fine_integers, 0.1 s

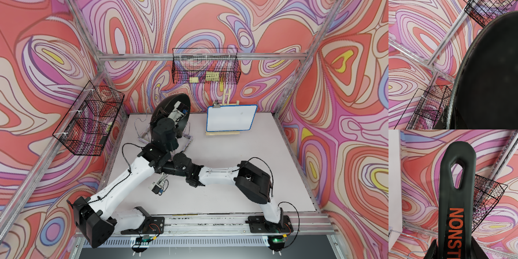R 214 277 219, 19 98 -4, -30 10 95, 31. L 367 197 410, 95 30 0, 18 -56 -81, 7. Camera -122 58 884, 63 0 -78, -1 -100 0
21449,27670,21933,-1294,20394,18962,3089,36691,19705,40963,-16879,5518,-14493,665

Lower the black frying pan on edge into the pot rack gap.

22515,26899,18092,-1333,20537,18642,0,37661,20096,37648,-16795,5137,-14483,0
